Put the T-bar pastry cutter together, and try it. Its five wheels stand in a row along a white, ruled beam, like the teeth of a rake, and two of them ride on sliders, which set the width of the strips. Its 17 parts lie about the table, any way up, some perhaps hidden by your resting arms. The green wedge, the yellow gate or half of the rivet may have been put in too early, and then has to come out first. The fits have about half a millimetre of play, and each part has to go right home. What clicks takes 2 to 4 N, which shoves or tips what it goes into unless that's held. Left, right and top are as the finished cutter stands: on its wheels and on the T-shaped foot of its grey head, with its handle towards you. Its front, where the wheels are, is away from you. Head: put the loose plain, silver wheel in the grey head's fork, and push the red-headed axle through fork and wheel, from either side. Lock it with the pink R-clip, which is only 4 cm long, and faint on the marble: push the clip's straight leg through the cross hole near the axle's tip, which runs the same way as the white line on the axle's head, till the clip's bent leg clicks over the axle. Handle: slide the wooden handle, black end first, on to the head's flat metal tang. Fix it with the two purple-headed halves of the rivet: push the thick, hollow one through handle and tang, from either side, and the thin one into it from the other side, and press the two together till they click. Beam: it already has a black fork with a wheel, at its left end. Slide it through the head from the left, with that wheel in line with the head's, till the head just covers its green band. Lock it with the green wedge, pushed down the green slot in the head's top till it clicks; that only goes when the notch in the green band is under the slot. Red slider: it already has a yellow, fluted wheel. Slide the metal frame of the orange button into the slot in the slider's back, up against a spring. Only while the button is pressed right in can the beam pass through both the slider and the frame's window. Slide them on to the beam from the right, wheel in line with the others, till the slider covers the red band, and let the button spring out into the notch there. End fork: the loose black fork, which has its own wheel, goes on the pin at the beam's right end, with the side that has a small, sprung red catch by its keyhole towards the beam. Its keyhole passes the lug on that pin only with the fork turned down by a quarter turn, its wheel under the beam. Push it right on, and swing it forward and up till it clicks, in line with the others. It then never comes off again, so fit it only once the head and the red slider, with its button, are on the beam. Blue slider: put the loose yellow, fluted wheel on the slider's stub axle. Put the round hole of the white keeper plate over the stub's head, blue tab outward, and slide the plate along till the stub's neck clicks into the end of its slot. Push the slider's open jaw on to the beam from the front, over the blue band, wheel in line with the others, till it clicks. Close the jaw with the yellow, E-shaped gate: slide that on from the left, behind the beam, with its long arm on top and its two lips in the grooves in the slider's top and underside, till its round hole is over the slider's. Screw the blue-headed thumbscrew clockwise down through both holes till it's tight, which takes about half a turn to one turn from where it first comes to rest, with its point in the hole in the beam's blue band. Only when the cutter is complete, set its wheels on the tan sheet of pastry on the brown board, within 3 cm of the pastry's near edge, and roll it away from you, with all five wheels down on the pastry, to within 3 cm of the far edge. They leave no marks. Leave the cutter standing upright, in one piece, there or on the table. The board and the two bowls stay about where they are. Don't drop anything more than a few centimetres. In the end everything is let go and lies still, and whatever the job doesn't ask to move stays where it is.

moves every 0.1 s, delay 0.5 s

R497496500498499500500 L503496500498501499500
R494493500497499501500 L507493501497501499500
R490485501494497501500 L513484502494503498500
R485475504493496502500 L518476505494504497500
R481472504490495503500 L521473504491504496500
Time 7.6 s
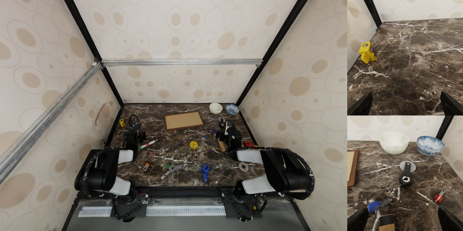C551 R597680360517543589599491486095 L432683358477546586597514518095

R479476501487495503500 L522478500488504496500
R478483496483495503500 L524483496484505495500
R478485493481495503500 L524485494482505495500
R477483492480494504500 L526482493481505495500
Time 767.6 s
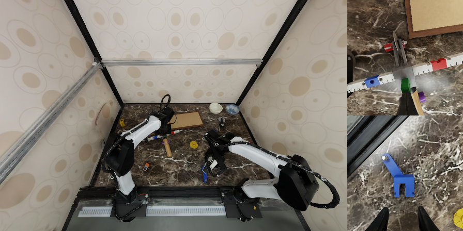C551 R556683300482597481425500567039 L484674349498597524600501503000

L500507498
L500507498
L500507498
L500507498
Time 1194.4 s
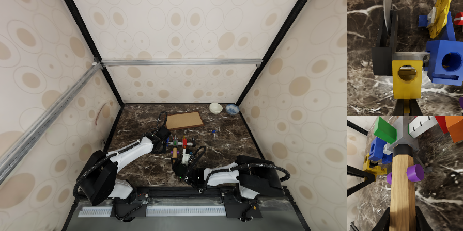C551 R502688309449554567571571497028 L478685325498597525600503497007

L505495504
L505495504
L505495504
L505495504
L505496504
L504496503
L504497502
L504497502
L504497502
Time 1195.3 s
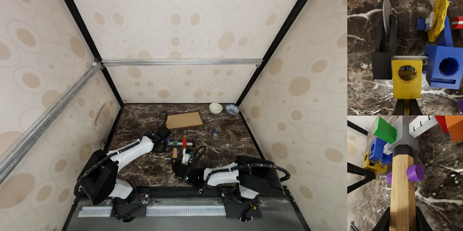C551 R502688309449554567571571497028 L478685325499597526600502497007

L504497502
L504497502
L503497502
L502498502
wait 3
L501500503
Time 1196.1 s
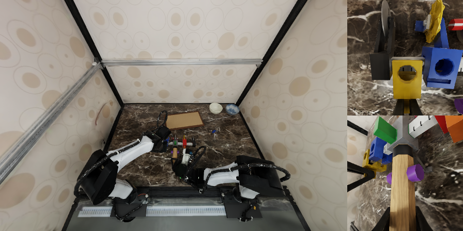C551 R502688309449554567571571497028 L479684326500597526600501496007

L502500505
L502500504
L501500502
hold
hold
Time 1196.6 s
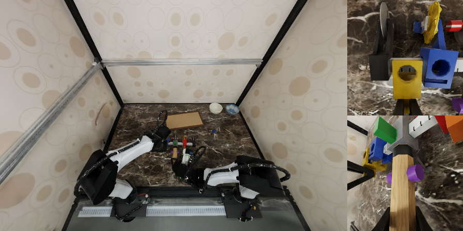C551 R502688309449554567571571497028 L479684326501597526600500496007

L502499500
L505499500
L504499500
L504499500
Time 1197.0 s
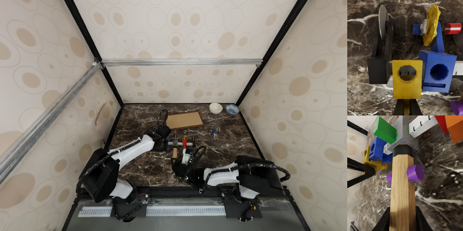C551 R502688309449554567571571497028 L480684327500597525600501496007

L503499501
L503499501
L502499501
L502499501
L502499501
L503499500
L503499500
L502499501
L502499501
L502499501
L502499501
L503499500502500500494
L504499500
L503499500
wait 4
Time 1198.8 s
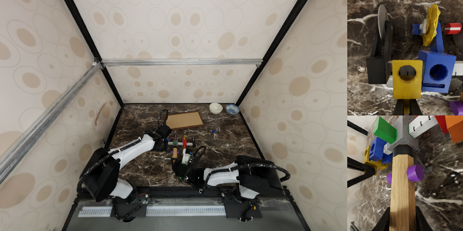C551 R502688309449554567571571497028 L481684327501597525600500496007

hold
L499498500
L499498500
hold
hold
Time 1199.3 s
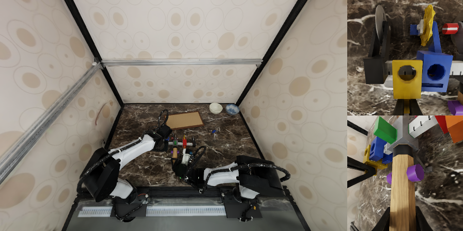C551 R502688309449554567571571497028 L481684327501597526600500496007

hold
hold
hold
hold
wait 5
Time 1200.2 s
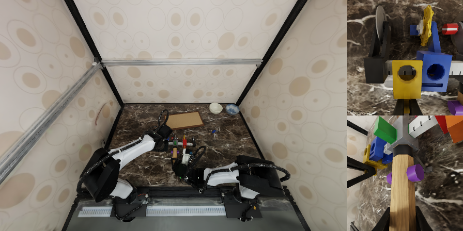C551 R502688309449554567571571497028 L481684327500597526600501496007

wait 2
L500501500
L502502500
L502502500
L502502500
L502502500
L502502500
L502502500
L501502500
L502502500
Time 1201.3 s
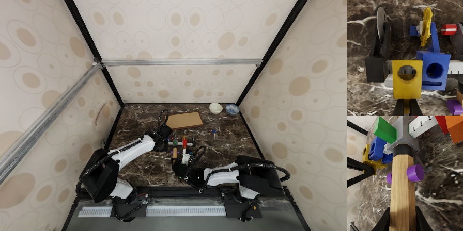C551 R502688309449554567571571497028 L481684327500596527600501496007

L501502500
L501502500
L501502500
L501502500
L501502500
L501502500
L501502500
L501502500
L501502500
L501502500
L501502500
L501502500
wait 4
L504500500
L506500500
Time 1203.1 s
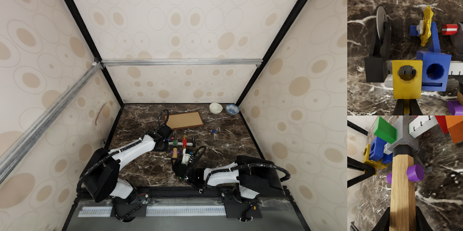C551 R502688309449554567571571497028 L481684327500596527600501496007

L506500500
L505499500
L505499500
L505499500
L504499500
L504499500
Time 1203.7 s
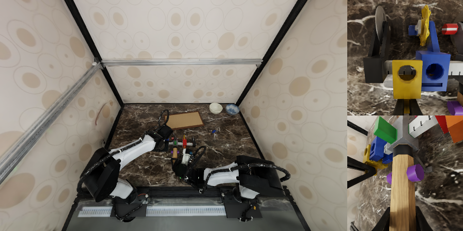C551 R502688309449554567571571497028 L481684327499596527600502497007

L504499500
L504499500
L504499500
L504499500
L504499499
L503499499
L503500499
L502499499
L502499499
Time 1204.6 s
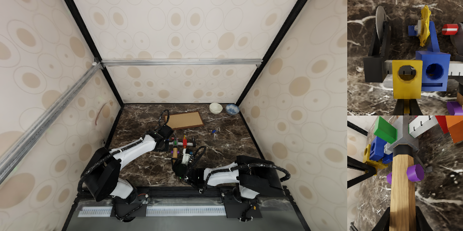C551 R502688309449554568571571497028 L482684327499596527600502497007

L502500499
L502500499
L502499499
L502499499
L502500499
L502500499
L502499499
L501498499
L501498499
L501498499
L501500499
L501502499
L501502500
L501502500
hold
L501501500
L501500500
L500499500
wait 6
L500499499
L500499499499501499494
hold
hold
L501499499
L502499499
L503499499
L503499499
L503499499
L503500499
L503500499
hold
L498500499
L496500499
L496500499
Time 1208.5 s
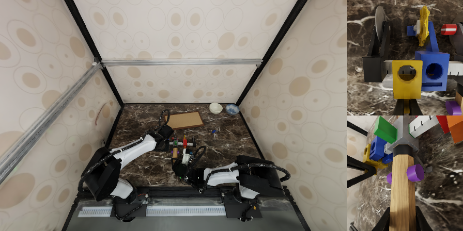C551 R502688309449554568571571497028 L483684327500596526600501496007

L496500499
L496500500
L496500500
L496500499
